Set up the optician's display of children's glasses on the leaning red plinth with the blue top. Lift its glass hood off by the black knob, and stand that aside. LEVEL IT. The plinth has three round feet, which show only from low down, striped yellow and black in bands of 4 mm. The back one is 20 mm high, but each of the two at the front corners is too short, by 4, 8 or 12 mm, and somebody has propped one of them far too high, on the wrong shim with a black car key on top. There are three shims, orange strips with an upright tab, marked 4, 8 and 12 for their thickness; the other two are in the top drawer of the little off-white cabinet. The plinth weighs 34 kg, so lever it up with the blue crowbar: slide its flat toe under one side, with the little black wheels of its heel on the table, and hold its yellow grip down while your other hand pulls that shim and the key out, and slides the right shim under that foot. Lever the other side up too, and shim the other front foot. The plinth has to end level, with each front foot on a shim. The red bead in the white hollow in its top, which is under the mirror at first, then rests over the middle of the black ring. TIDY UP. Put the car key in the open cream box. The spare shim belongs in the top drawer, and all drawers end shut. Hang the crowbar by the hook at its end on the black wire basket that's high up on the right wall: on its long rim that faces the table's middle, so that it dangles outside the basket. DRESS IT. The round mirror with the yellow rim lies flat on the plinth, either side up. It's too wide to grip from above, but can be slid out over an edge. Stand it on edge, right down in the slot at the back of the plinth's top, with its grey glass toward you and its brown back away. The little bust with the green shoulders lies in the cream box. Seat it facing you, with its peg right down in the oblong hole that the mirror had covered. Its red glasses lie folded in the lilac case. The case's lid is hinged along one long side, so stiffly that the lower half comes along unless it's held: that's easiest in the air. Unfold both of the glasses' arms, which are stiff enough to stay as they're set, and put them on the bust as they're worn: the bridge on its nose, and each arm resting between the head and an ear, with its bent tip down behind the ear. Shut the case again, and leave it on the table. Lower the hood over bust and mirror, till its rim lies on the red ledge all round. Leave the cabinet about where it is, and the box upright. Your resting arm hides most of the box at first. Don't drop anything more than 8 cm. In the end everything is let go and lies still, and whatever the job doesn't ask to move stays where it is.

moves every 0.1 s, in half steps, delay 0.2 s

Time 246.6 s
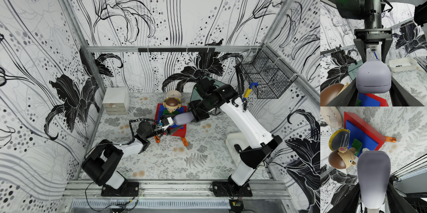C551 R541653358462591516535530412055 L531653354594484529533533412053

R500498500505502503490
R500496500509502504490 L498500500498498498490
R502496500516506509490
R502492498521508512490
R500488500523508511490 L497498503493498495490
R495484507523506511490 L493494508490496492490
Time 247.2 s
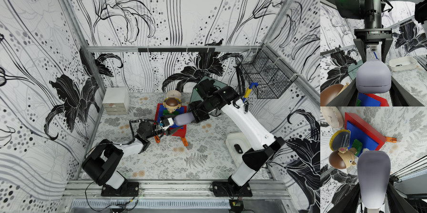C551 R541654358461590519534533412055 L531654353595484528532535412053

R491482516521504510490 L490494512488492492490
R490482521518502508490 L489494515486492491490
R490480521518500508490 L489492517486490491490
R490480521518500508490 L489492517486492491490
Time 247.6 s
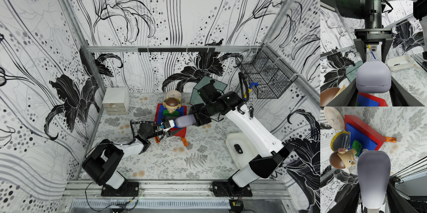C551 R543655355460589522531536412055 L532655351596485524528538412053

R490480522518500508490 L491492516488492492490
R492480520516500507490 L493492514491492494490
R492484518513500503490 L494496511491494496490
R495490513511500502490 L496500509494496499490
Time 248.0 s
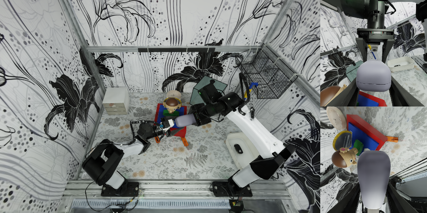C551 R542654356459588524530538412055 L532654352595484526530535411053

R496494509507500503490 L497502505
R504514483491496496490 L507500484516508509500
R509524474484496493490 L516502470523514513500
R508524472482496494490 L516504468525514513500
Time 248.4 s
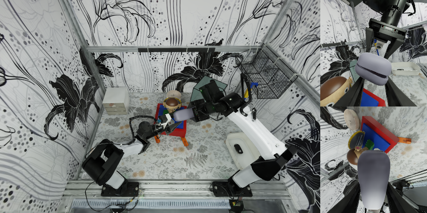C551 R540649362455582537526551418055 L529653358591482538541519411040

R508524472484496493490 L516502468525514513500
R509522474484496493490 L514500470525514511500
R508520478487498495490 L511498477522510510500
R505516485489498496490 L507496484518506506500
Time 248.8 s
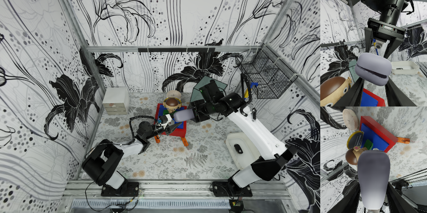C551 R541650361456582536527550418055 L530654357592483536539521410040

R502512491493498497490 L504494491515504503500
R501508496 L501492496510500500500
R500506500 L500492498506500499500
R500504502 L498492500
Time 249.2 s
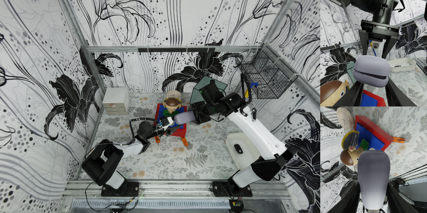C551 R542652358457585531529545416055 L531655354594485530533529410040

R498504502 L498492502
R498504502 L498492502
R498504502 L500492500
R498504502 L498492502
R500504502 L498494502
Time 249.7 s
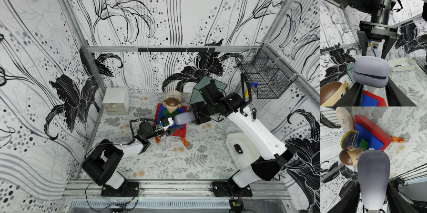C551 R542652358457585530529545416055 L531655354594485529533530411040

R501504504 L498496502
L498496502
L499496504
L499496504
